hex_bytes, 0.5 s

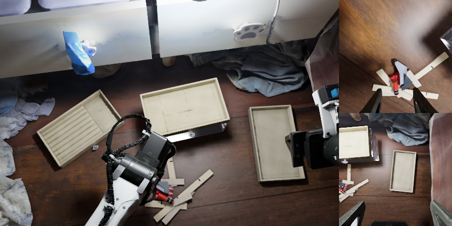R 293 644 170, -9 88 48, 99 1 16, 94. L -67 866 104, -2 100 7, 56 -5 83, 43. Camera 967, 0 95 32, 100 0 0

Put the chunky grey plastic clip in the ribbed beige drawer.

80080080080080080000076E85A9258547C36F78B8
